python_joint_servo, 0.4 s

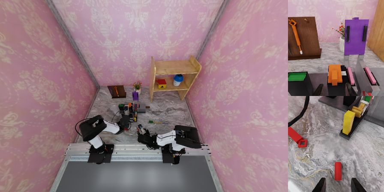R joints 82 83 21 17 38 31, 142 -19 55, 67 47 -57, 57 -82 -1, 37. L joints -52 99 27 61 -52 -8, 331 98 139, 99 0 -12, 0 -100 1, 32. Camera -111 -54 898, 62 0 -79, 0 -100 0
right.servo_j([1.435, 1.447, 0.367, 0.304, 0.657, 0.542])
right.gripper.move(0.037)
left.servo_j([-0.904, 1.722, 0.468, 1.069, -0.906, -0.144])
left.gripper.move(0.032)

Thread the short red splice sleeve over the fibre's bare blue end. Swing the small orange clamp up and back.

right.servo_j([1.404, 1.543, 0.373, 0.434, 0.633, 0.518])
right.gripper.move(0.036)
left.servo_j([-0.870, 1.782, 0.499, 1.117, -0.875, -0.133])
left.gripper.move(0.028)
